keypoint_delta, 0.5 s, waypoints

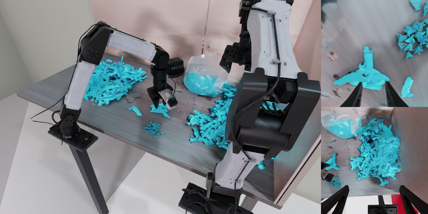R 261 285 535, 26 87 43, 85 1 -52, 95. L -1 550 725, 1 100 2, -86 2 -52, 42. Camera 602, 0 62 79, 100 0 0

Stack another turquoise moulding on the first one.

R500500500 L519497498496499495503500501
